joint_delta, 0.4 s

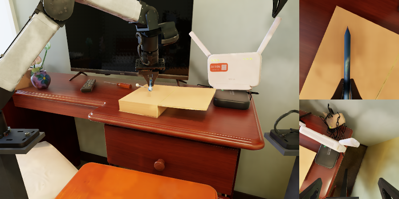R joints -12 76 97 -83 -5 -11, 273 -442 322, 49 -1 -87, 0 -100 1, 93. L joints -58 131 114 -61 -17 -57, 306 10 84, 35 0 -94, 2 -100 1, 11. Camera -410 -9 273, 94 3 -34, 3 -100 -1

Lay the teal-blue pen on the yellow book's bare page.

R500500500500500500501 L498520479524500506489
